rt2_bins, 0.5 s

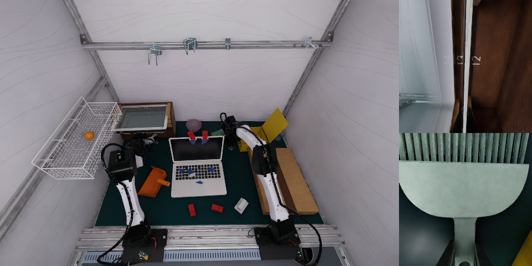R 535 -150 16, 26 5 -96, 43 -90 7, 21. L 574 410 118, 100 3 2, 2 -2 -100, 5. Camera -134 52 890, 66 0 -75, -1 -100 0

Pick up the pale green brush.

0 116 132 151 126 135 126 255 128 128 128 128 129 128 175
